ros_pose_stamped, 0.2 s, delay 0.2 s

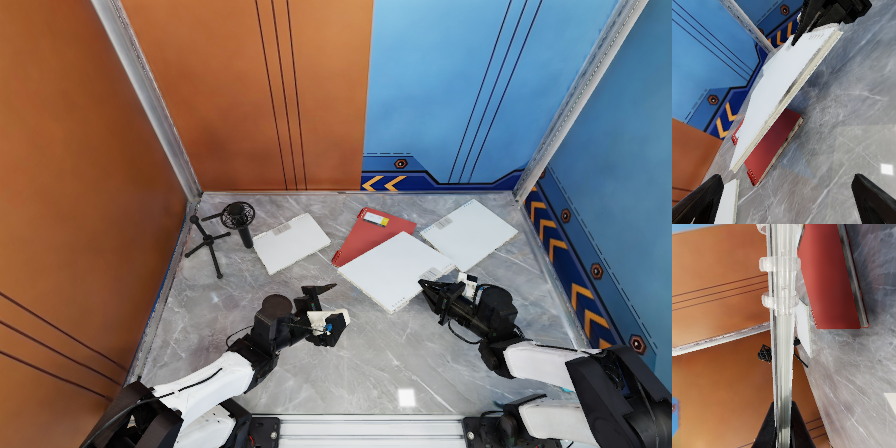R 306 -138 138, 72 67 -20, -29 3 -96, 9. L 247 77 146, 56 -78 -29, -73 -29 -63, 94. Camera -111 77 890, 63 0 -77, 0 -100 0
right_pose: {position: {x: 0.3058, y: -0.1382, z: 0.1380}, orientation: {x: -0.671, y: 0.386, z: -0.189, w: 0.604}}
right_gripper: {position: 0.0087}
left_pose: {position: {x: 0.2469, y: 0.0768, z: 0.1457}, orientation: {x: 0.541, y: -0.593, z: 0.592, w: 0.070}}
left_gripper: {position: 0.0935}

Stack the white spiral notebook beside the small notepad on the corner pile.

right_pose: {position: {x: 0.3095, y: -0.1445, z: 0.1433}, orientation: {x: -0.669, y: 0.389, z: -0.207, w: 0.598}}
right_gripper: {position: 0.0036}
left_pose: {position: {x: 0.2596, y: 0.0574, z: 0.1398}, orientation: {x: 0.450, y: -0.632, z: 0.624, w: -0.091}}
